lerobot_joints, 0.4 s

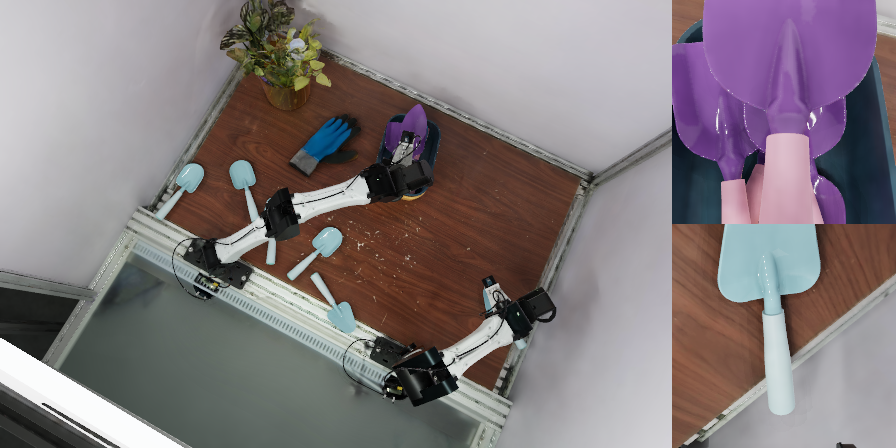R joints -34 78 60 -55 8 -87, 222 -484 133, 13 -27 -95, 76 -59 27, 46. L joints -45 141 139 -54 -34 -48, 484 -49 165, 72 6 -69, 19 -97 12, 23. Camera -36 -100 1482, 20 10 -97, 46 -89 0
{"right_j1.pos": -34.2, "right_j2.pos": 77.8, "right_j3.pos": 59.6, "right_j4.pos": -55.1, "right_j5.pos": 8.5, "right_j6.pos": -86.9, "right_grip.pos": 50, "left_j1.pos": -44.6, "left_j2.pos": 141.1, "left_j3.pos": 139.4, "left_j4.pos": -53.8, "left_j5.pos": -34.4, "left_j6.pos": -48.5, "left_grip.pos": 24}

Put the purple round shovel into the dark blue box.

{"right_j1.pos": -37.0, "right_j2.pos": 78.2, "right_j3.pos": 57.6, "right_j4.pos": -53.3, "right_j5.pos": 9.2, "right_j6.pos": -91.9, "right_grip.pos": 51, "left_j1.pos": -44.6, "left_j2.pos": 141.1, "left_j3.pos": 139.5, "left_j4.pos": -53.9, "left_j5.pos": -34.4, "left_j6.pos": -48.7, "left_grip.pos": 17}
